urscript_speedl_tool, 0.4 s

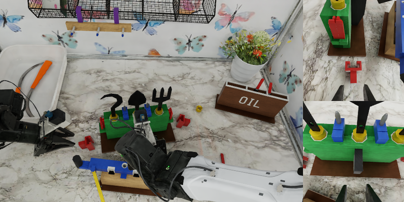R 7 597 295, -18 66 73, 97 0 24, 29. L -208 629 314, 80 58 17, 21 0 -98, 29. Camera 698, 5 80 60, 100 -6 0

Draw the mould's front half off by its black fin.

speedl(in_tool([-0.002, -0.004, 0.046, 0.01, 0.00, -0.01]), a=5) # right
rq_move(175) # right
speedl(in_tool([0.000, 0.000, 0.000, 0.00, 0.00, 0.00]), a=5) # left
rq_move(176) # left
